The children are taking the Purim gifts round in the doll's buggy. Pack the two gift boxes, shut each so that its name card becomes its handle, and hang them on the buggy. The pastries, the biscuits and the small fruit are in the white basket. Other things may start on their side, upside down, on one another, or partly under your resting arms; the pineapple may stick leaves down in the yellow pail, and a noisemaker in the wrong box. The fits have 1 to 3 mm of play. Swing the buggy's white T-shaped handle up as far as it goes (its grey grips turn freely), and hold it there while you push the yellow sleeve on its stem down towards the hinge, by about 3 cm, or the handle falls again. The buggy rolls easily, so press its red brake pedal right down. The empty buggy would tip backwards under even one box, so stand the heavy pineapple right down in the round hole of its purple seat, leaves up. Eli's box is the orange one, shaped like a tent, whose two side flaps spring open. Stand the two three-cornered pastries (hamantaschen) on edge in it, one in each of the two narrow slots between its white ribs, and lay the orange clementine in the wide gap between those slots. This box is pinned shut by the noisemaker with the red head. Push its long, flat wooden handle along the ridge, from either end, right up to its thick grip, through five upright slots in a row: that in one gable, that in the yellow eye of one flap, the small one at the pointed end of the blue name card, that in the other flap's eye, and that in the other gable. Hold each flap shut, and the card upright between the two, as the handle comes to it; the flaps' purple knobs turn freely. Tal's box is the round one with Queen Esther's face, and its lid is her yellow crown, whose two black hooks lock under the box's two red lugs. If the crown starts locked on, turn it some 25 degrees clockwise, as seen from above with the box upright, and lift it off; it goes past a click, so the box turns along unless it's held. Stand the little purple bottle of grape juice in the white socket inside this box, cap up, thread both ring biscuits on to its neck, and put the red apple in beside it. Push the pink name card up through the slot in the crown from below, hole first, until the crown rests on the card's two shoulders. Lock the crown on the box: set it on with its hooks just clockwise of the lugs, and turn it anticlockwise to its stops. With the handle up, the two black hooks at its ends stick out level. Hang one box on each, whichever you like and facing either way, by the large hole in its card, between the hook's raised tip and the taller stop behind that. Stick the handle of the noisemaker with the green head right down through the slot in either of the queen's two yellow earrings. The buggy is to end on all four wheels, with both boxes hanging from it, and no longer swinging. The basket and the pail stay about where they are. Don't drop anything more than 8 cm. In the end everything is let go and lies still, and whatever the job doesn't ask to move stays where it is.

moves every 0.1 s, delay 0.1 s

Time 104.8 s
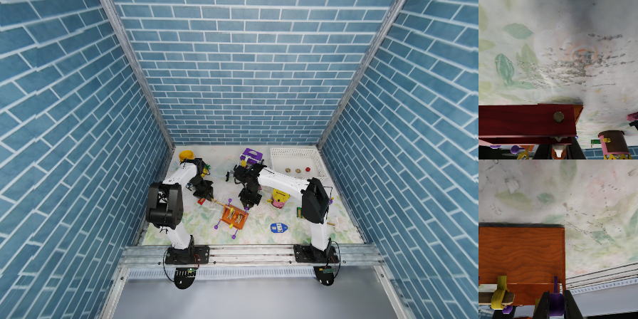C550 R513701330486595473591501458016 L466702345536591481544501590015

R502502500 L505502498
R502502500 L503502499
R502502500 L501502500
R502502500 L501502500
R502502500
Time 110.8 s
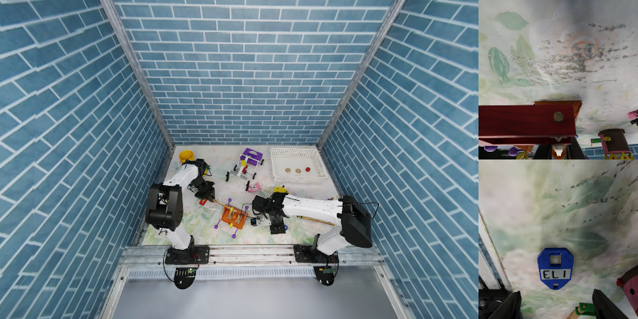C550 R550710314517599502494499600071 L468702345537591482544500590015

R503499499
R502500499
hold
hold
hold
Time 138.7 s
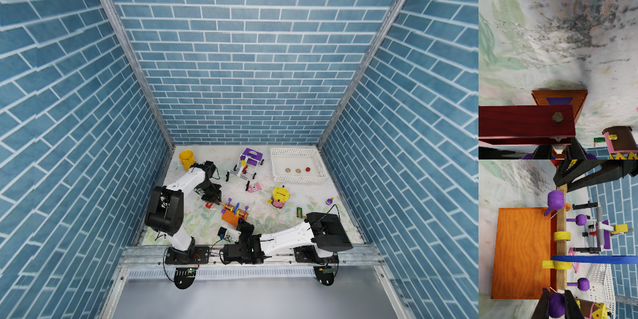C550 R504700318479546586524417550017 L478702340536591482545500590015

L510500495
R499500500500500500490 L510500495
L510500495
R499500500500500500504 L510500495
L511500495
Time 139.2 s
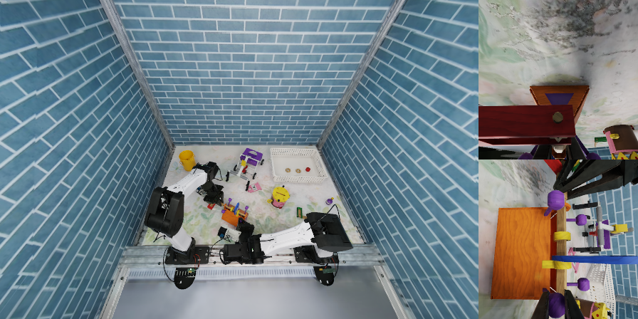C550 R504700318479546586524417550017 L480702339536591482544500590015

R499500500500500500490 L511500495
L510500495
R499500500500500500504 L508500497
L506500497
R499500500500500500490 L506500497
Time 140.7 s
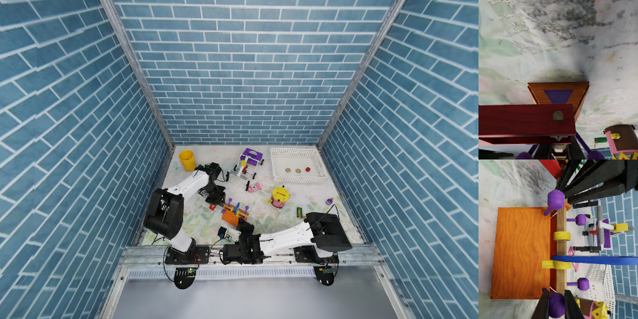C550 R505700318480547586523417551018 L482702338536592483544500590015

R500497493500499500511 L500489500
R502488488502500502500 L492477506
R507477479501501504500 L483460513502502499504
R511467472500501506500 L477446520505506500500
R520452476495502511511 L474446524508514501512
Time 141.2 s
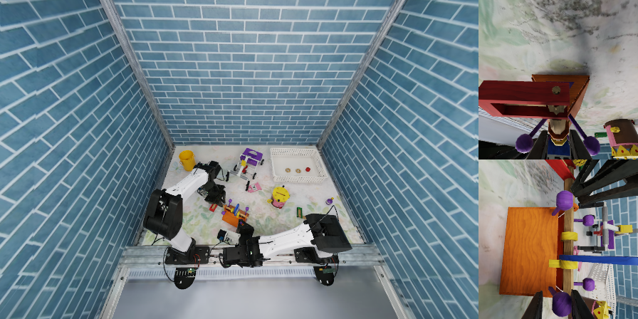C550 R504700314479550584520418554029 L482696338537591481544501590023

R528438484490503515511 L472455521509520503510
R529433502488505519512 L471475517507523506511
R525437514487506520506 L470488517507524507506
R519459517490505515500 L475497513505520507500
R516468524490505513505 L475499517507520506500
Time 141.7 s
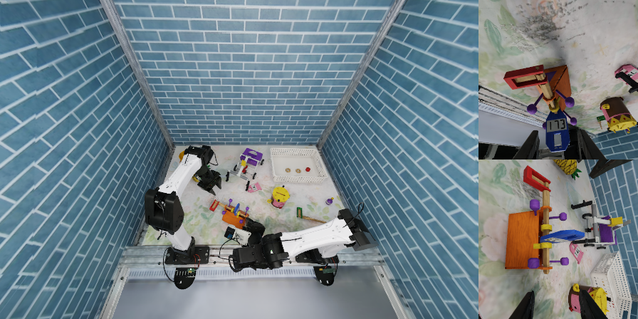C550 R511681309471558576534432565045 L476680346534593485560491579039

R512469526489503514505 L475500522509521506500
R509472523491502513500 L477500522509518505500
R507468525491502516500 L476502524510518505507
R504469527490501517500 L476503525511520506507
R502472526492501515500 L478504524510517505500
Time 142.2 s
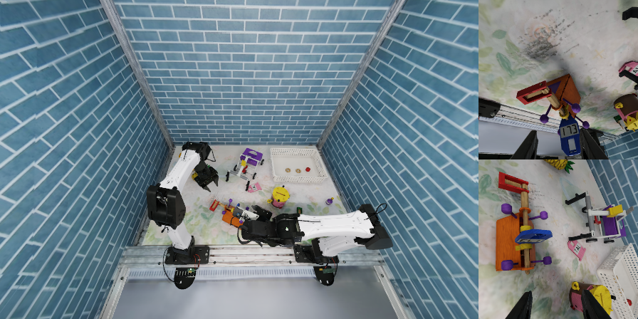C550 R516675319468566568545447572050 L471679350528595485575488565044

R501468529491501518506 L477505527511518505500
R498465529491500520506 L475506528511519505500
R498466527492500518500 L477505528511517505500
R498463529492500519500 L477506531512518505505
R497462529491499520500 L476506532513520505505
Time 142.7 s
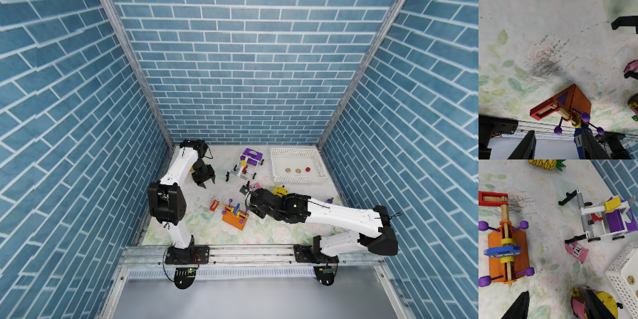C550 R518670332463571559555465576055 L465680355523596488586485548047

R498466527493500519500 L477505531512518505500
R498466529493500519505 L476506533513519505500
R496467529491499519505 L475506534514520506500
R496469526493499517500 L477505531513517505500
R498470529492500517500 L476505533513518505505
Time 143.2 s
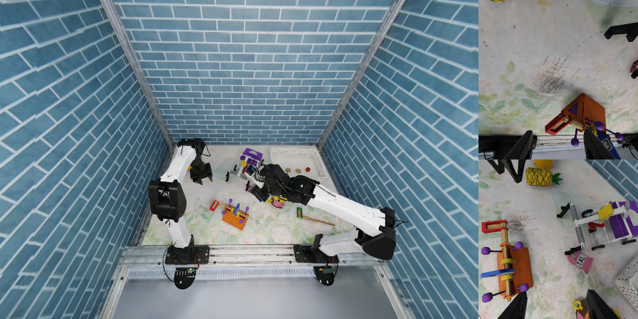C550 R519661345452571550562488577060 L461682360519598493595483528050

R498472527491499517500 L475506534513519506505
R498474525492499515500 L477505533512517505500
R501473528492500515507 L475506534513518506500
R500474527490499516507 L474506535514520506500
R501476524492500515500 L476505533513518505500
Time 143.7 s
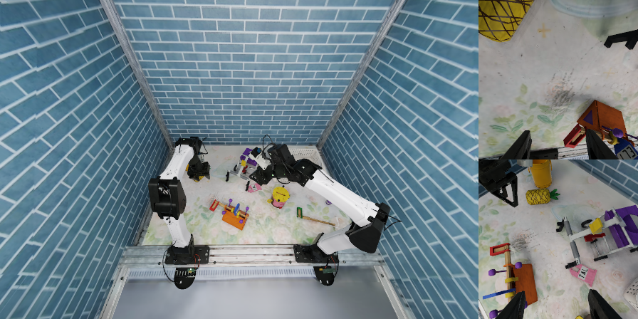C550 R519656356442569543564506576063 L456683365517599497598483510055

R501477527491500516505 L475506534513518505505
R500477527490500517505 L474507536514519506505
R500476525491501516500 L476506533513517506500
R501480528492501516509 L475508535514518506505
R500483528491500518509 L474510536514520506500
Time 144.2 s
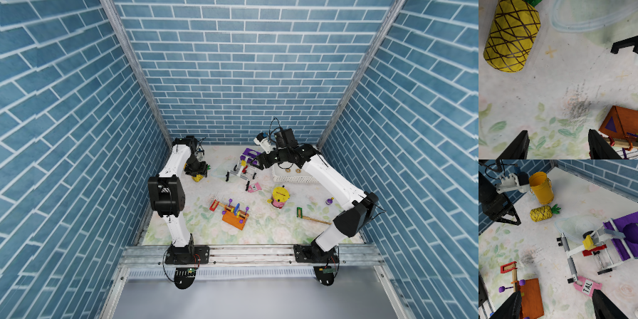C550 R520651372431563535563529572073 L450686372515599505598486487060

R500484527493500516505 L476510533513517505500
R499485526494501515506 L473516534513519506506
R497483523497500515506 L472521536514521506506
R496480516500500512500 L473528535513521506512
R498480511502501509500 L475531532512519505509
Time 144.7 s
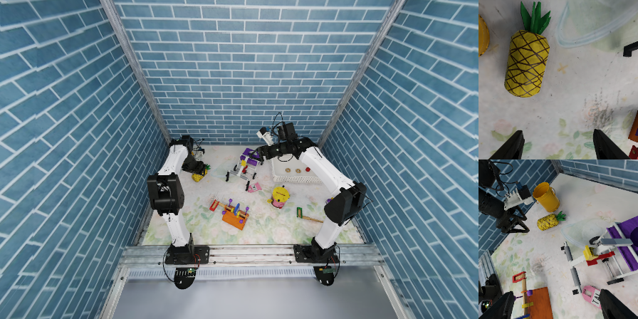C550 R520651382423557527558547567085 L445690378514598513594491466071

R498481504504501506500 L479528529511516505505
R499481503505501505500 L482522527511514504500
R499482503505501504500 L484516525510511503500
R500483503504501504500 L485514523509509502505
R501485502504501503500 L486513520508507502505
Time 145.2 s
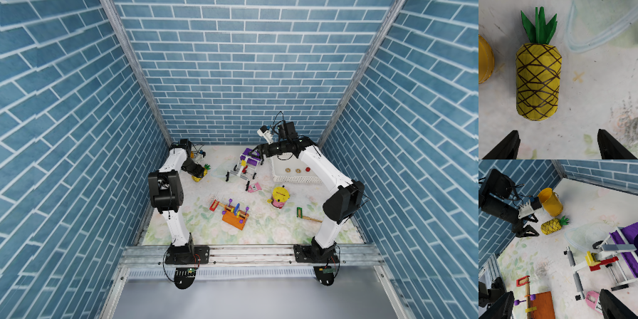C550 R520650384420554527556550566085 L441698383513598517587497451078

R501486501504501502500 L487514518507506502500
R502489500503501501500 L487514517506505502500
R502491499 L487514518506505502500
R502492499 L486514518506505501500
R502494499 L487511516505504501500
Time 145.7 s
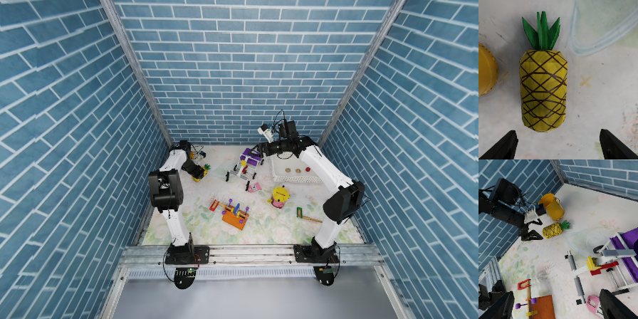C550 R519648384419551528555550567085 L439701385513597520584500446081

R502497499 L488509514504503501500
L490506512504502501500
R501503500 L490505512504502501500
R501504500 L490505512504501501500
R501504500 L490505512504501501500
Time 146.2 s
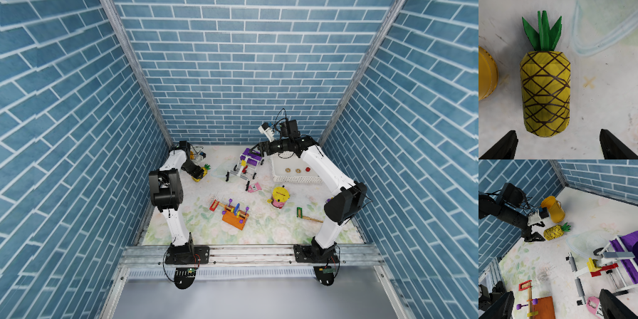C550 R520645384419550529555549568085 L439702386514597520583500444081

R501504500 L491504510504501501500
R501504500 L494502508503501501500
R500504500 L498500505
R500504500 L500500502
R500504500
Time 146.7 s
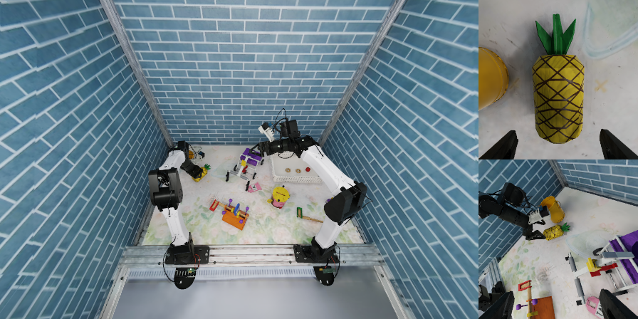C550 R520646384419550530555549568085 L436704389513596523582503443081

R500504500
R500504499
R500504500
R500503499
R500503499
R500503500
R500502500
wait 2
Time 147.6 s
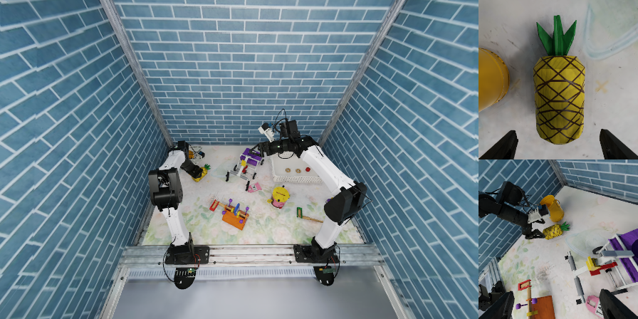C550 R520646384419551529555549567085 L436704389513596524582503443081

L503508502
L506516504
L505515504
L504518504
L504515506
L504515507501499501500
L504514506
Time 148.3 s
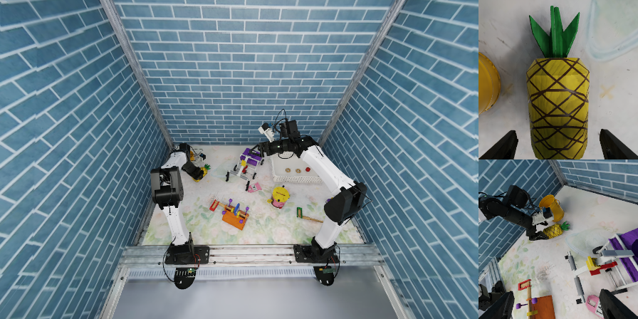C550 R520646384419551529555549567085 L437710390513597522582502443081

L504512505
L502510504
L501510504
L501510504
L502510503
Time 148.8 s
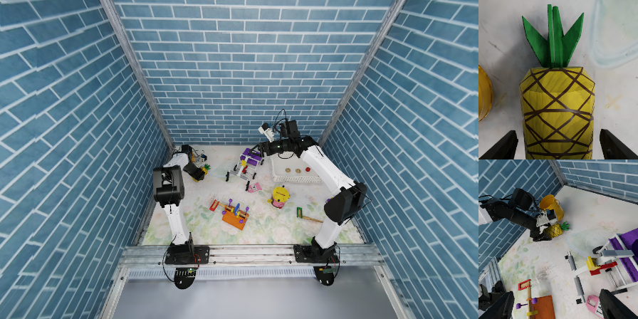C550 R520646384419551529555549567085 L438713391513596523582502443081

L502508502
L501505502
L500503501
L500502501
L500502501
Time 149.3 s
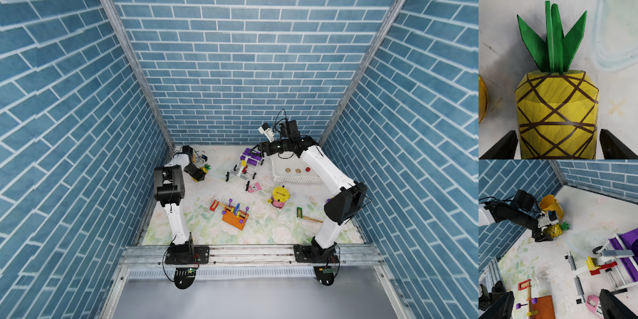C550 R520646384419551529555549567085 L438715392513596523582502443081

L500502500
hold
hold
hold
hold
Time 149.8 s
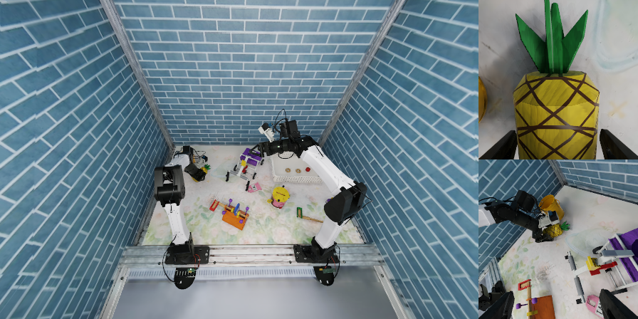C550 R520646384419551529555549567085 L438716392513597523582503443081

hold
hold
L500500500499500499468
L500500500499500499468
L500500500500500499482
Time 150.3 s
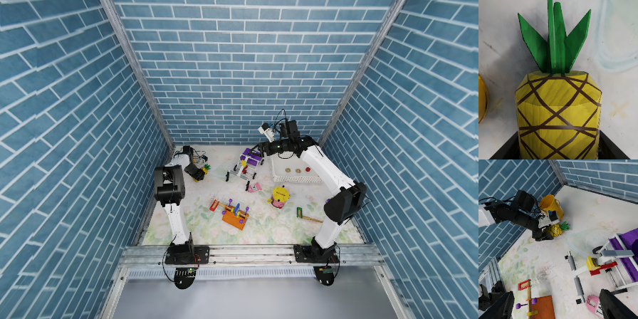C550 R520646384419551529555549567085 L438716392512597523583503444064

L500499500500500499490
L500499500500500499490
L500499500500500499490
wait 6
L502499501
L502499501
hold
hold
R490506502 L501487501
R479511505 L501475501
R469518509 L503461500502500499490
R463521512501500501500 L505448502505500499490
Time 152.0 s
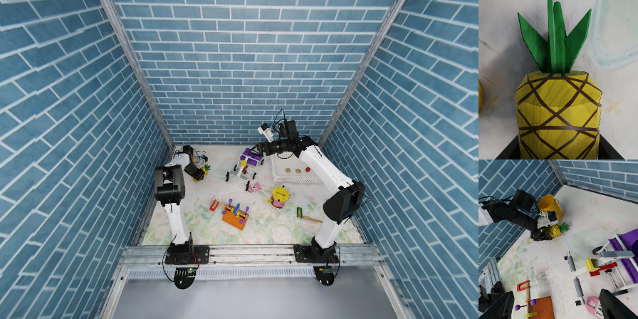C550 R518648385419552529556549567085 L439715390513597519582500443061

R462519513 L507439504509500499490
R466514514502501502500 L516435503516500495490
R469511514503502501500 L527433501522500492490
R476504511503502502500 L527441501523500492490
R485498507504502502500 L533449501525500490490
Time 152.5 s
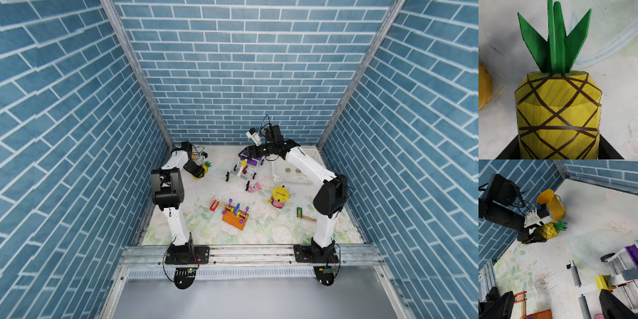C550 R506658389419553526555550567085 L443703387518596523583498444061

R491494504503502502500 L535455504527500488490
R494493503503502501500 L526462507524499490490
R495494502503501501500 L530455510527500489490
R495495502 L533448514532499488490
R495497501 L527452514529499490490
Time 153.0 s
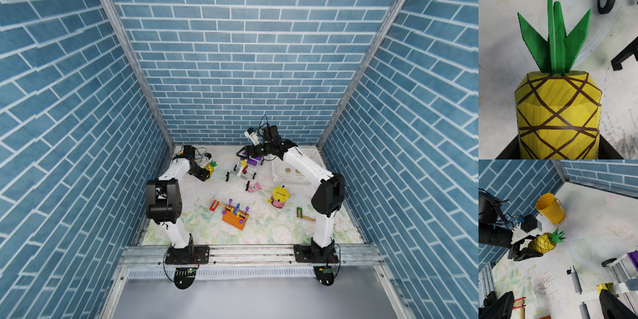C550 R504658390419552528555550567085 L454698381528589536583497444061

R495497501 L532448513531500488490
R496498500 L534444517533500486490
R498499500 L527449516530499489490
L533444516531500487490
L536439518534500485490
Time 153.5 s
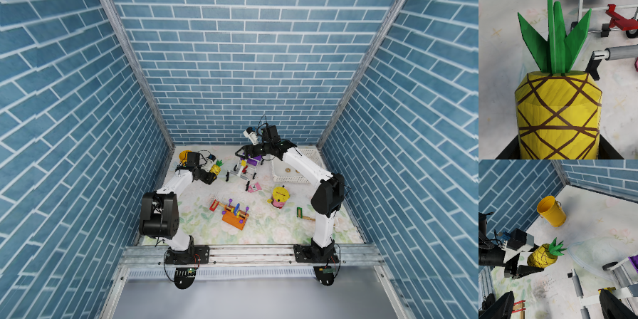C550 R503657390419551529555549568085 L465693378538578550582496443061

L530443518532500487490
L535439518533500485490
L537435522534500484490
L531437522533499485490
L532435525531500485490
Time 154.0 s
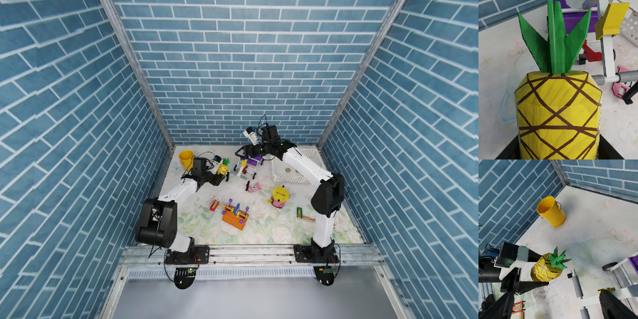C550 R503657390419550529555549568085 L478690377548564560581495441061

L529434528530499485490
L528435529529499485490
L526442527527499486490
L519448524524498489490
L515449522523498490490
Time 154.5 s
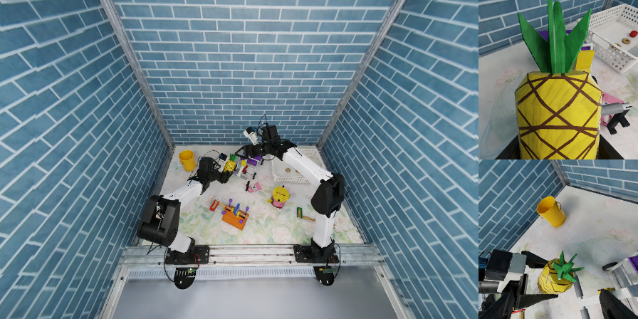C550 R503657390419550529555549568085 L489685381556551566579492439061

L512448521523498490490
L511448521523498491490
L510448520522498491490
L511448519522498491490
L511446519522498491490
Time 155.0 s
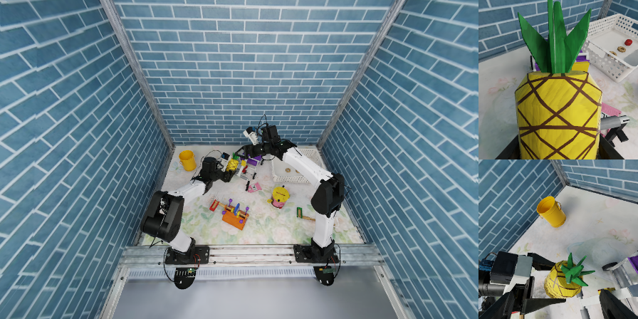C550 R503657390419550529555549568085 L493685383559546566578490438061

L511445520522498491490
L508445519522498492490
L505444518522497492490
L504442518523497493490
L504442517523497493490
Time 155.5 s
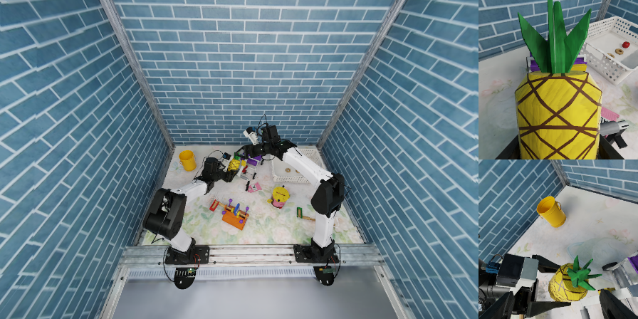C550 R503657390419550529555549568085 L495686384560545566577488438061

L503443517522497493490
L503444517522497493490
L502446516521497494490
L502450514519498494490
L502455511517499495490
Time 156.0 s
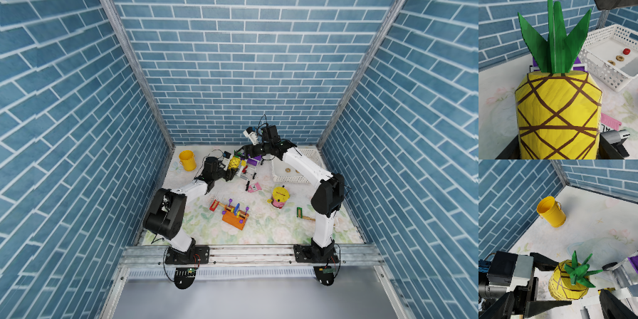C550 R503657390419550529555549568085 L495682386560540570578491438061

L502463508514499496490
L501474505510500497490
L501486503506500498490
L501495502503500499490
hold
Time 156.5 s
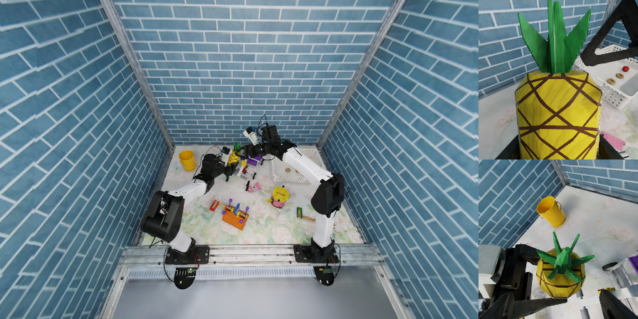C550 R503657390419550529555549568085 L496672388560528575579496438061

hold
L500503500
L500504499
L500504499
L500504499
L500504500
L500504500
L500504500
L500504500
L499504500
L499504500
L500504500
R494504504498501500500 L499504500
R489507508497501500500 L500504500
R488507509497501500500 L500503500
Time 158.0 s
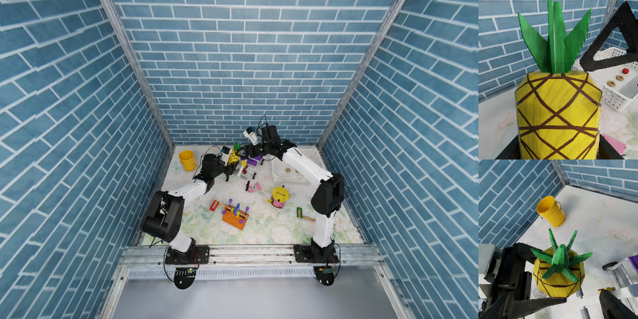C550 R502658390419551529555549567085 L496671389560527575578497438061

R486506508 L499504500
R487502506 L499503500
R487498506501501501500 L500503500
R490497506 L500503500
R491499507 L500503499
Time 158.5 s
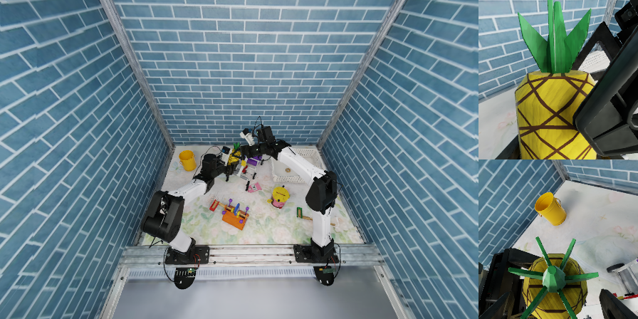C550 R498662392419552527555552565085 L496671389560527575578497438061

R490499508 L499503500
R489498508502502501500 L500503500
R488498508503502501500 L500503500
R491496508503501501500 L500502499
R493493508504501502500
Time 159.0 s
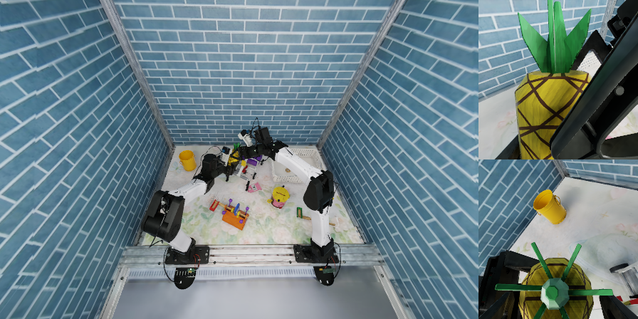C550 R496664392420553526556553564085 L496672389560528575578496438061

R495492508504501502500
R496492507504501502500
R496492507504501502500
R496492507504501502500
R496493506503501501500
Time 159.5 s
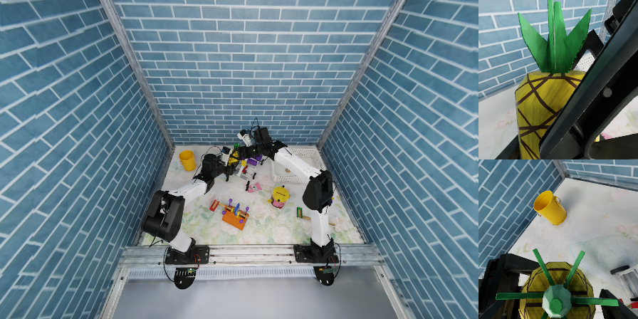C550 R495664393419553526555553565085 L496672389560528575578496438061

R497495504
R498498502
hold
hold
hold
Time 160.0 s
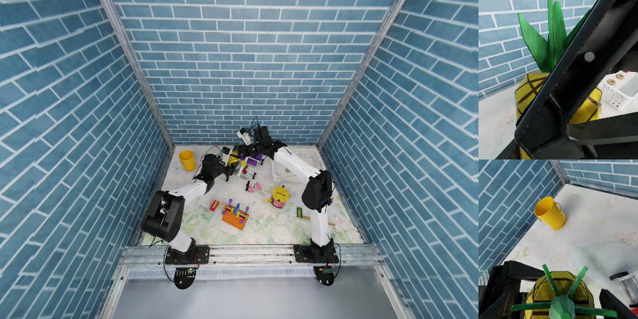C550 R494662394419551528555551565085 L496672389560528575579496438061

hold
hold
R500500499500500500463
R500500499500500500463
R501501499500500500480
